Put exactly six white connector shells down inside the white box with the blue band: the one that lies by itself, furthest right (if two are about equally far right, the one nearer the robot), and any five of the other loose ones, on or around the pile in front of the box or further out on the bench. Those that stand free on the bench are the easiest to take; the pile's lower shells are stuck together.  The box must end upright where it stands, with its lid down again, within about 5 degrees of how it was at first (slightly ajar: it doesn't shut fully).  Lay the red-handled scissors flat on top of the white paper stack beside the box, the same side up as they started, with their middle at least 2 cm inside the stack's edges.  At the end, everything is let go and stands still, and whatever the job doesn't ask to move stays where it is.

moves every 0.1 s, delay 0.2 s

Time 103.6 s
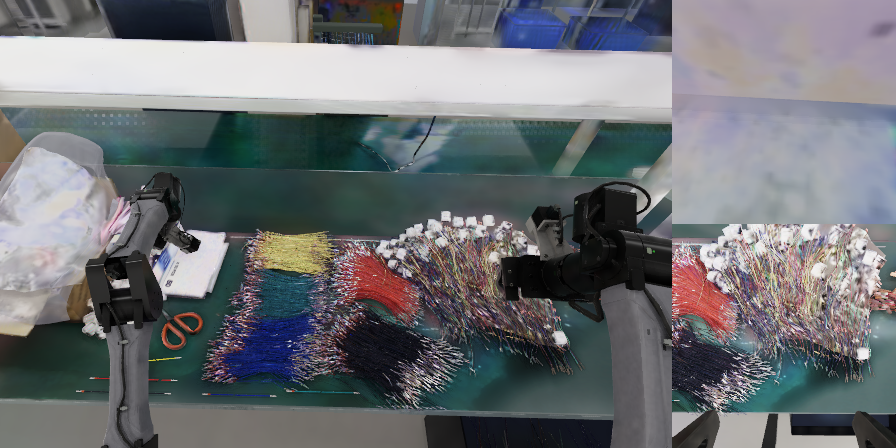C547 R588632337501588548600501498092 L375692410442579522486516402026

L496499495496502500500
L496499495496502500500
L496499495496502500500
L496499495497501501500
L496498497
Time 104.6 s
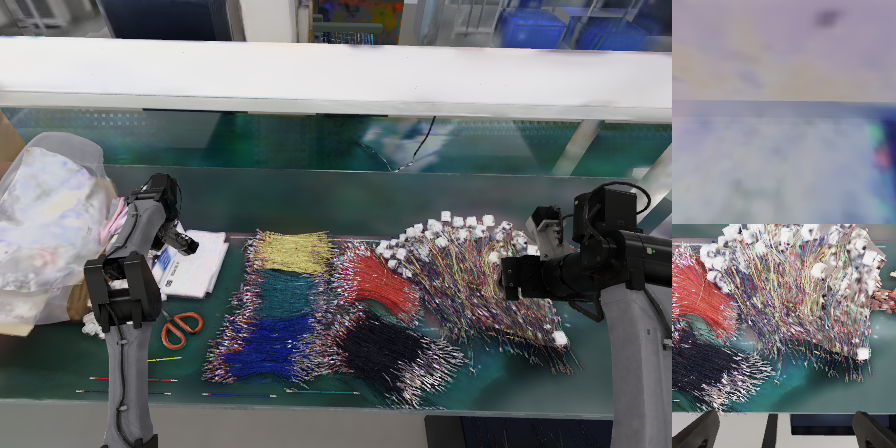C547 R588632337501588548600501498092 L374693408444580520484513402026

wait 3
L499499500500500501515
L499499500500500500515
L499499500500500500509
hold
hold
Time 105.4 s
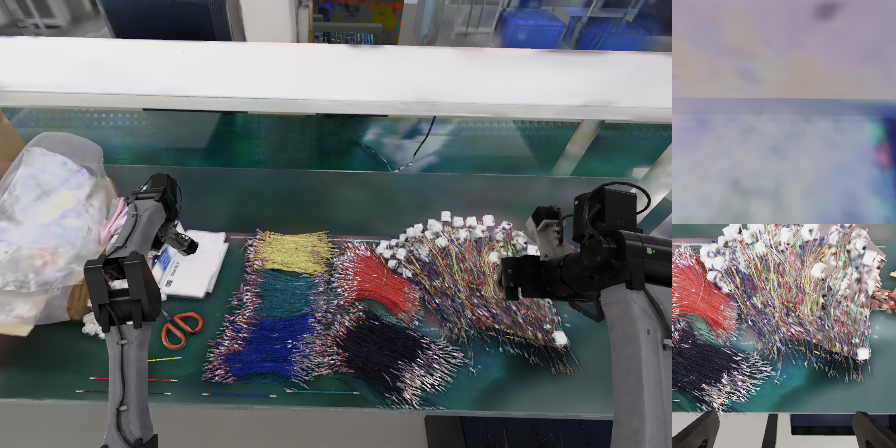C547 R588632337501588548600501498092 L374693408444580520484513402040

hold
L499492499500500506500
L499483499501500513500
L502477498501500516500
L505470498502500516500
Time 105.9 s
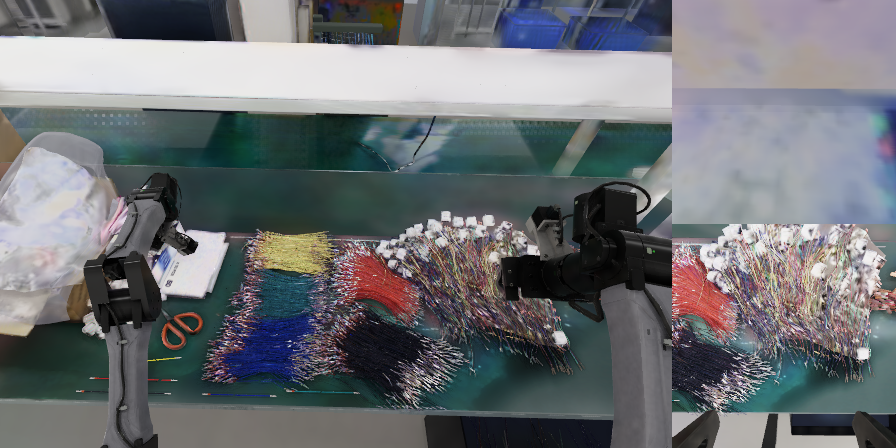C547 R588632337501588548600501498092 L373693408441579519484512402040

L513465495502500516500
L520462493502500515500
L531458490503500512500
L538455489504499509500
L541453486505499505500
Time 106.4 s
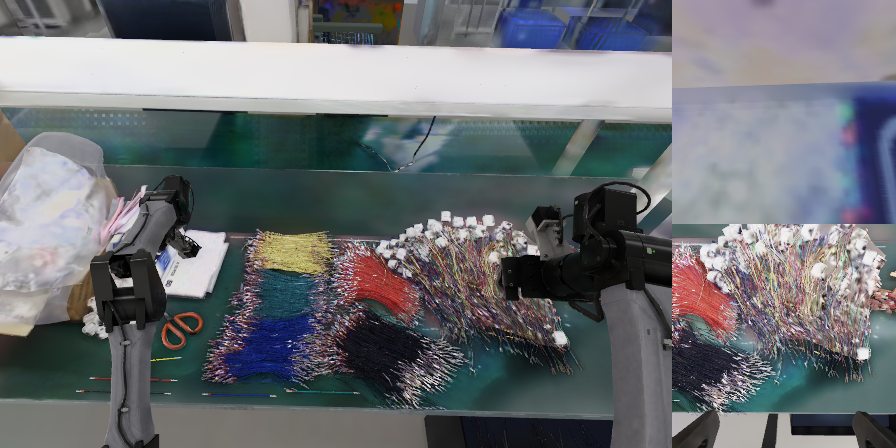C547 R588632337501588548600501498092 L376689407429568517482506402040

L541453484505500502500
L540452483506500501500
L532458474510495496500
L525466466513490491500
L515476459515486487500
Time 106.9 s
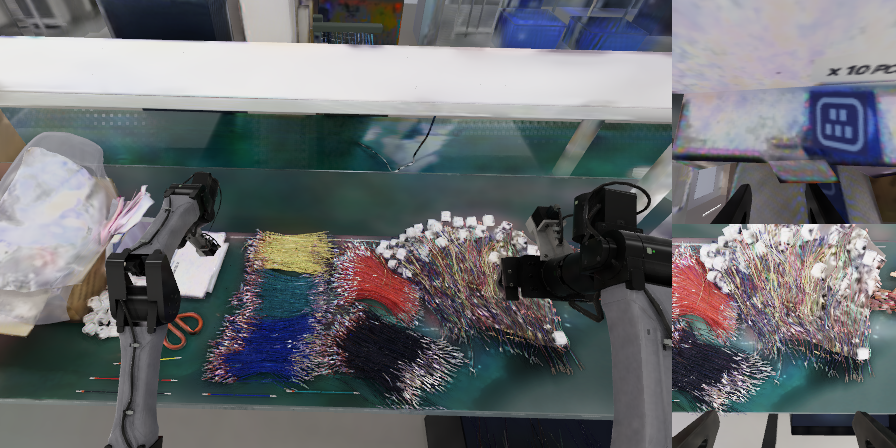C547 R588632337501588548600501498092 L391680404426565519479505402040

L512483459518484483500
L509489461520483480500
L509491465522482479500
L507491469524481479500
L508492470525481478500
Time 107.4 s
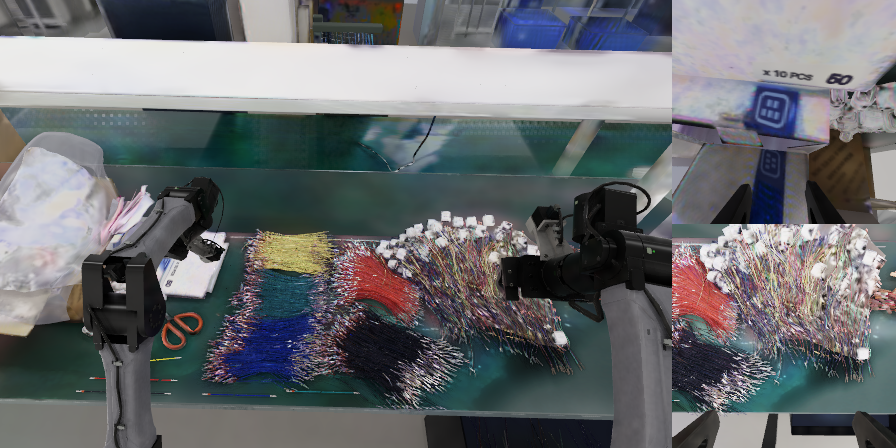C547 R588632337501588548600501498092 L396675388432572516495517402040

L509493470525481478500
L509493471525481478500
L510493472525481478500
L510494473525481478500
L511496473525482478500
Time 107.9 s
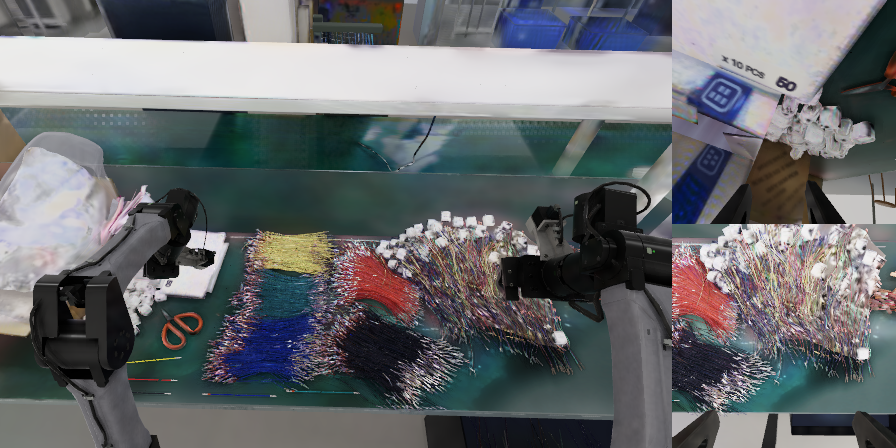C547 R588632337501588548600501498092 L396675371445582517524535409040

L511496473525482478500
L510497474524482478500
L509497476524482478500
L507499477525482477500
L506501477525482477500
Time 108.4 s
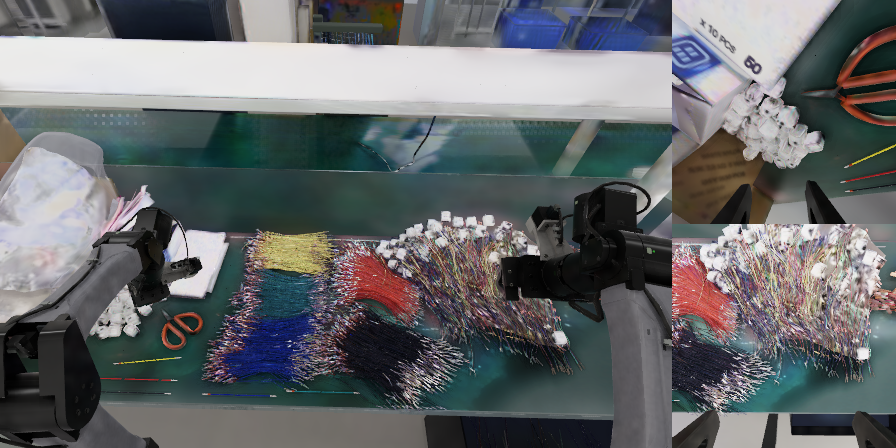C547 R588632337501588548600501498092 L396675357457587523548544424040

L503503479525483478500
L502504483525484478500
L498508487525484478500
L496509491525485478500
L493511497526486479500
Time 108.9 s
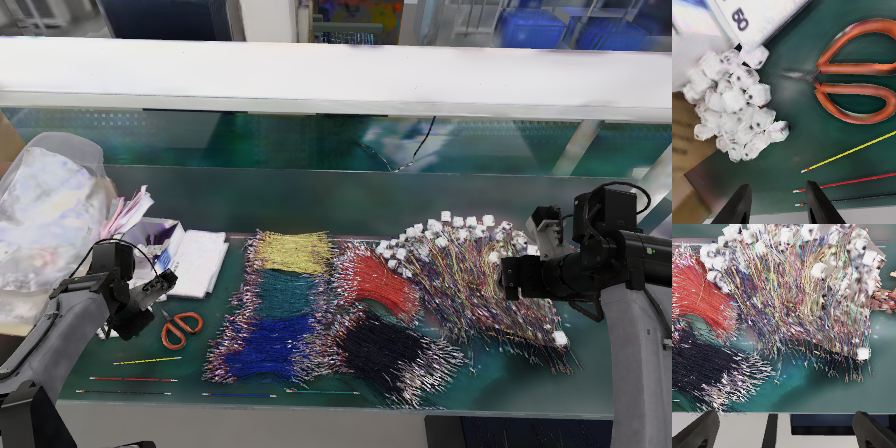C547 R588632337501588548600501498092 L392679342469590531574543448040

L491510501526487480500
L497502509523492485500
L498500514523494487500
L499499516523494488500
L496502511521493488500
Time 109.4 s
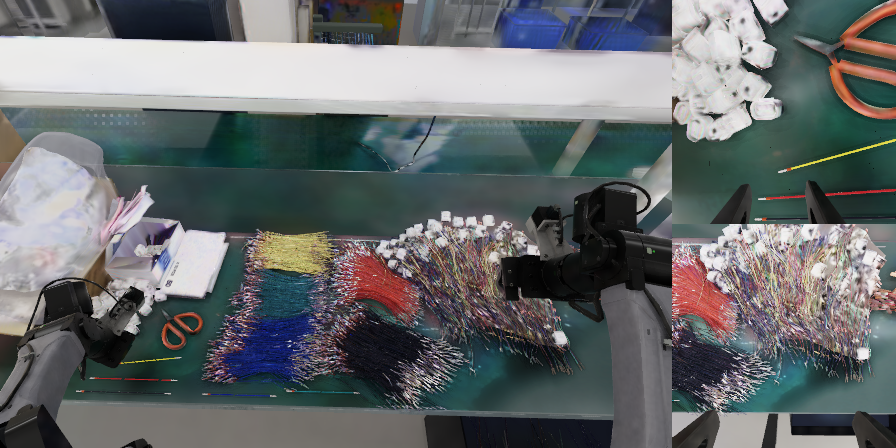C547 R588632337501588548600501498092 L385687334480589540590533472040

L499498512518496491500
L503497517517497493500
L505499519516498493500
L504502517515497492500
L503503516514496492500
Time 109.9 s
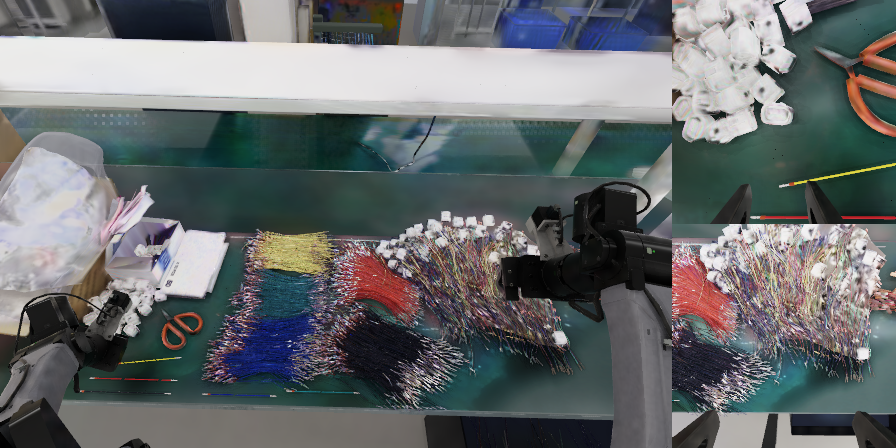C547 R588632337501588548600501498092 L382690335484585550595527485040

L503502515514496493500
L504501515513497493500
L503500515513497493500
L504498514512498495500
L505496512511500496500
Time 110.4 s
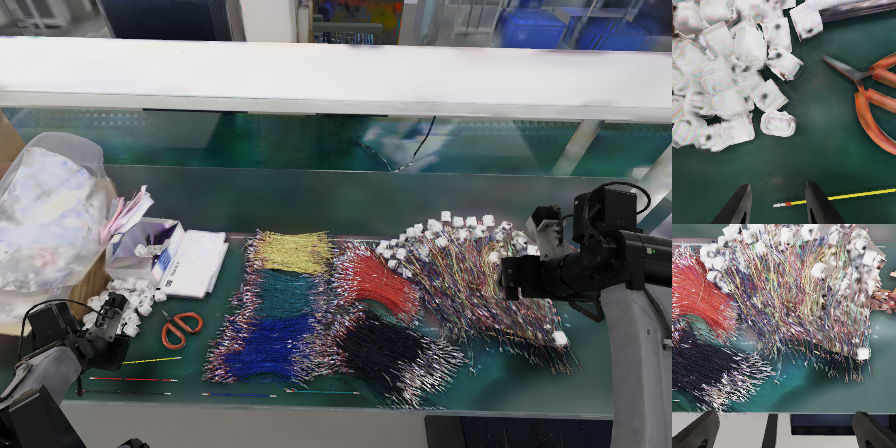C547 R588632337501588548600501498092 L381694337486583554597522492040

L506494510510501497500
L506494509509501497500
L506495508508501497500
L507495508508501497500
L505495507507501498500
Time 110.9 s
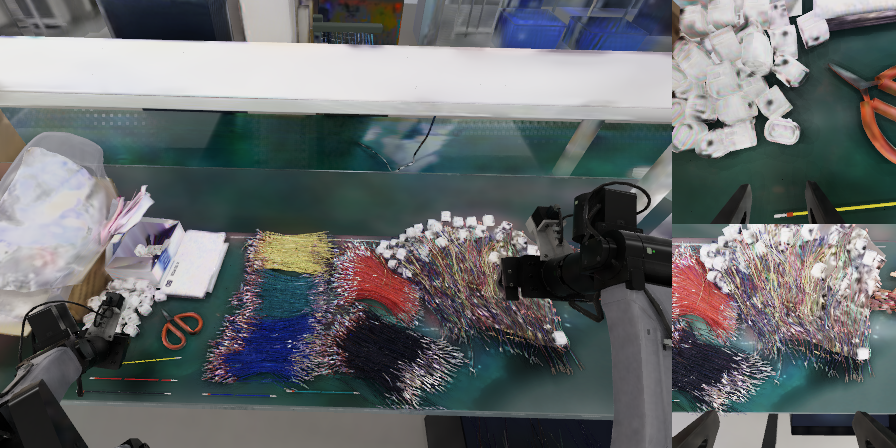C547 R588632337501588548600501498092 L381694338486582556598520495040

L503494506506501499500
L501493505504501500500
L500494503
L499495501
L499497500
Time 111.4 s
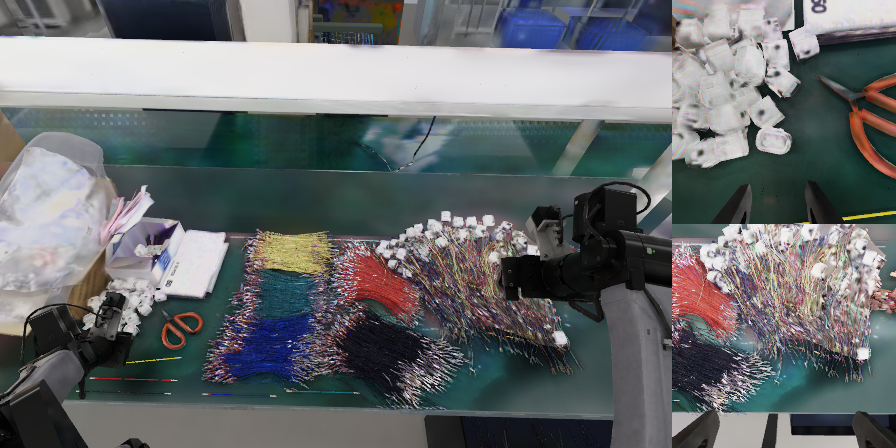C547 R588632337501588548600501498092 L382694339489579561598517495040

hold
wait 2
L498506505
L496511510
L496512509
L497514510
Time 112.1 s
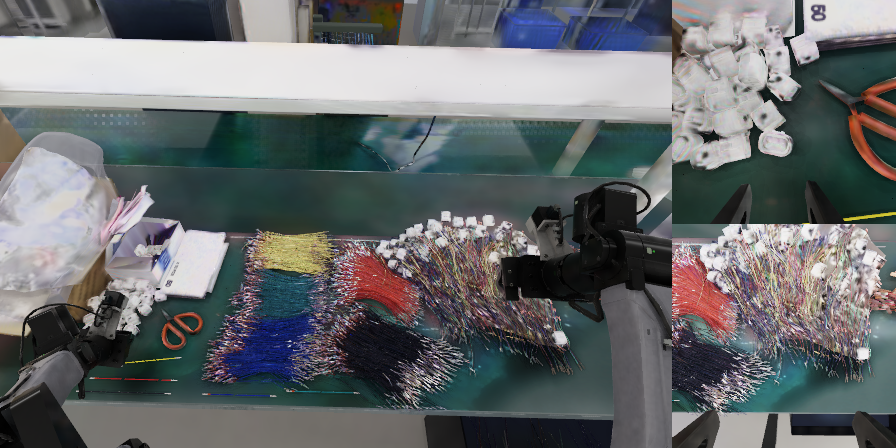C547 R588632337501588548600501498092 L382693340489578562598518495040

L497512511
L497513511
L498513510
L498511509
L498511509
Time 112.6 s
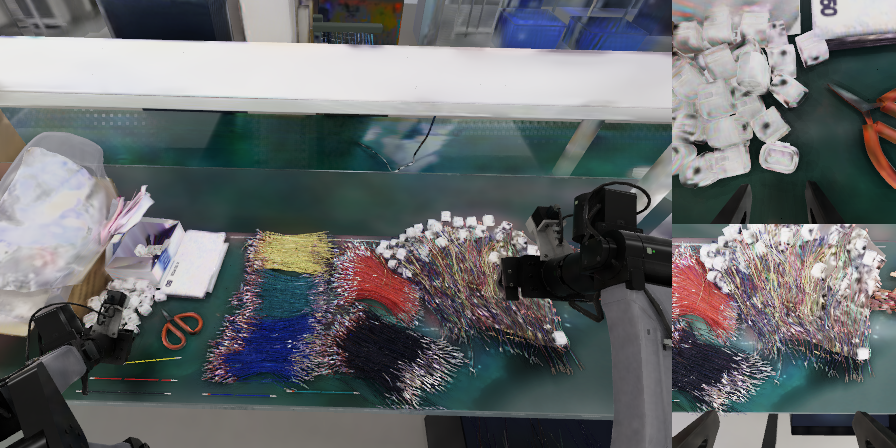C547 R588632337501588548600501498092 L381697343489578562598517495040

L498511508
L498512508
L497512508
L498510506498499502495
L497507504499499502495
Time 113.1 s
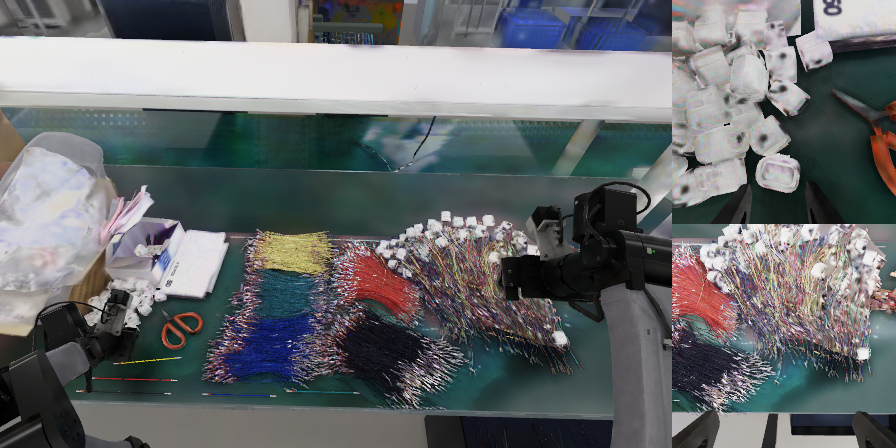C547 R588632337501588548600501498092 L381699345490577563598517495040

L498505503499499502494
L498506502498499502494
L499507501497499501494
L499507500497499501494
L499507500497499501494
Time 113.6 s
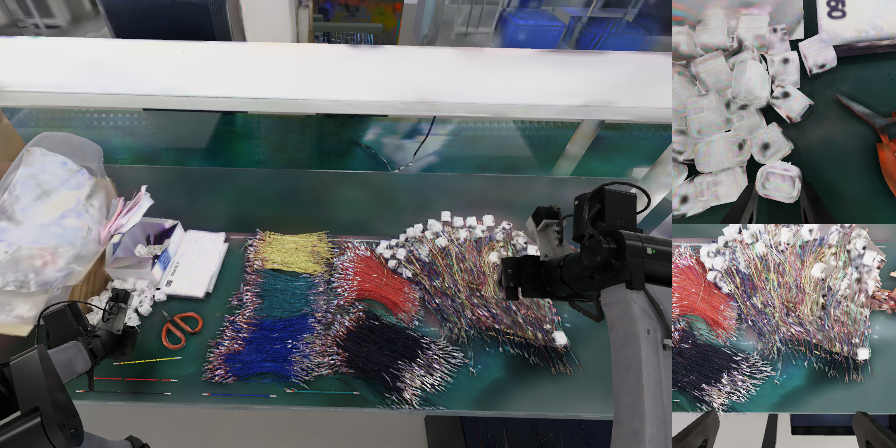C547 R588632337501588548600501498092 L380700346489577563598518495031

L499507500497499501495
L500507500497499500507
L500507500
L500507500
L499507500
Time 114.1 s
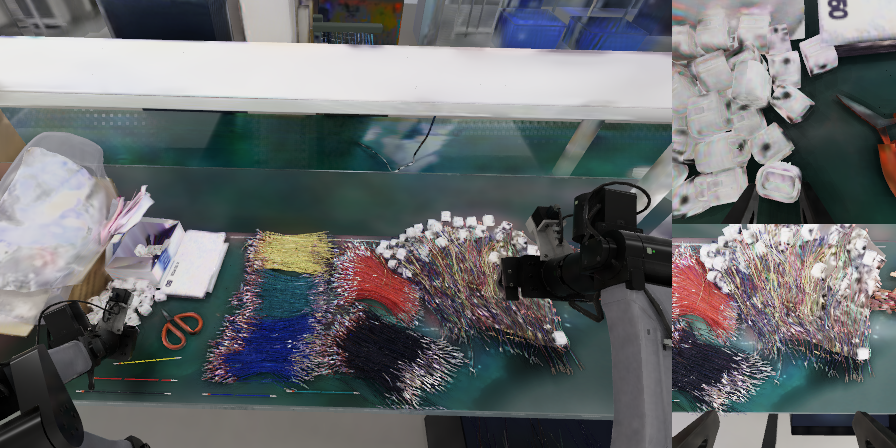C547 R588632337501588548600501498092 L380700346489577563598518496030

L500507500
L500507500
L499507500
L499507500
L500507500
L501494489
L503480479
L509468479495503504500
L514460484493506507500
L517470496487511511500
L518480505482514514500
L517489508480515516500
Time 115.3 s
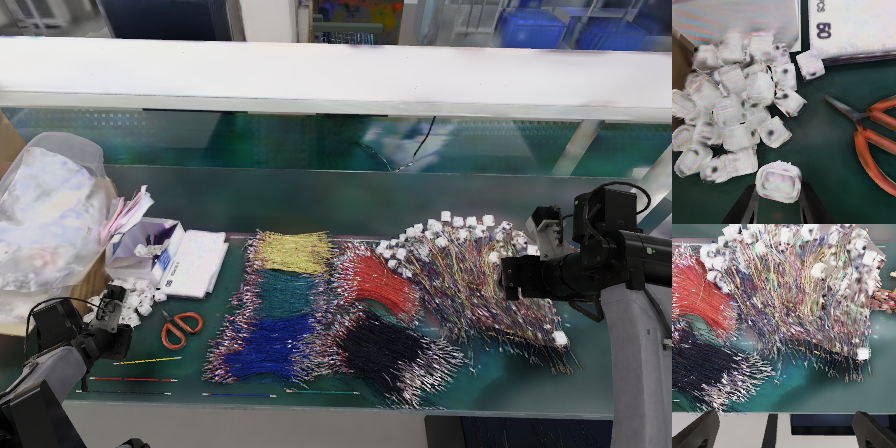C547 R588632337501588548600501498092 L382689344486576563597522494030

L513494507479515518500
L510497507478514519500
L508495508478514520500
L507492509479515520500
L506491509479515521500
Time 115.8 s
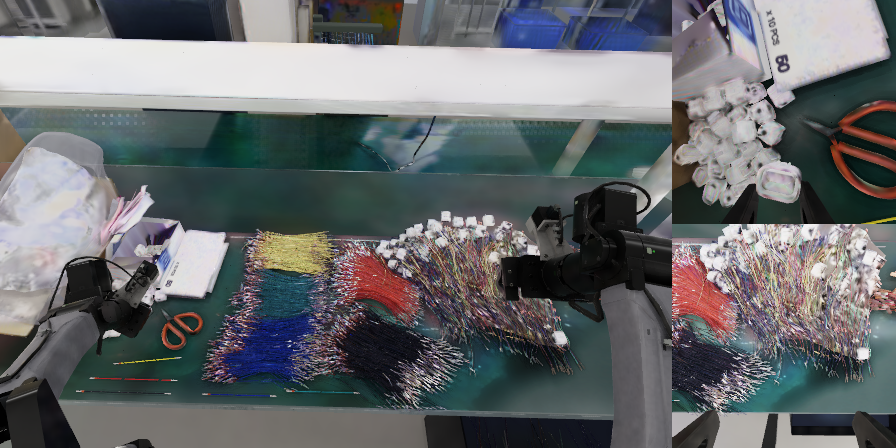C547 R588632337501588548600501498092 L391683352483583552588537470030

L506492508479515521500
L506492508479515521500
L505492508479515521500
L503491509478515522500
L502492510478516522500
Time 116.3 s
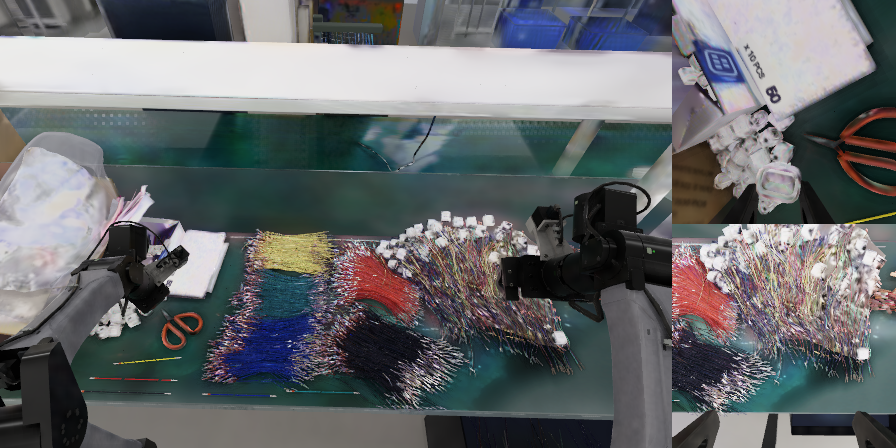C547 R588632337501588548600501498092 L397678362473587541570547447030

L501492510478516522500
L499493509477516522500
L498492510477516523500
L495492511477517523500
L494493510476517523500
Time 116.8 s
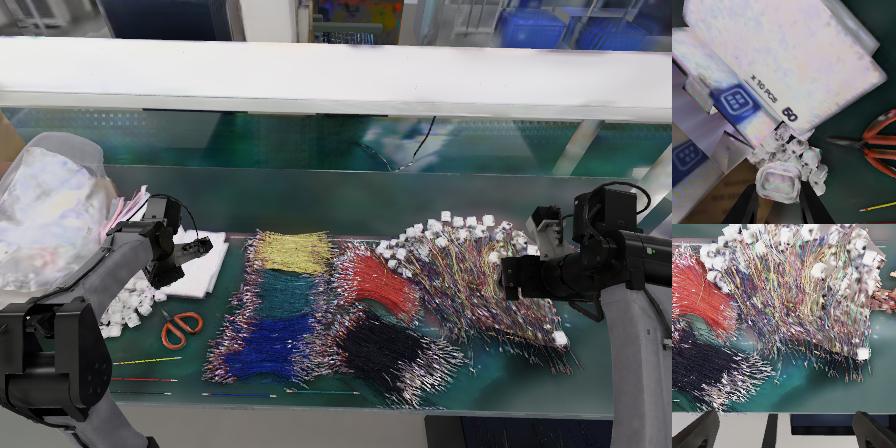C547 R588632337501588548600501498092 L401674374460586533547550427030

L492494511476517523500
L491495511475517524500
L489496511475518524500
L487496511474518524500
L486496512474518524500
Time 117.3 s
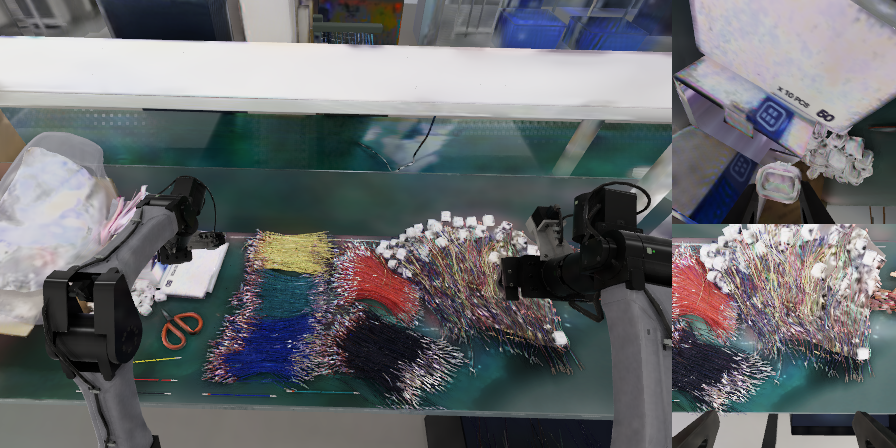C547 R588632337501588548600501498092 L402672386447580528521544413030

L486495513474518525500
L484498512474518525500
L483500512474518525500
L475507512477513521500
L468513514480508517500
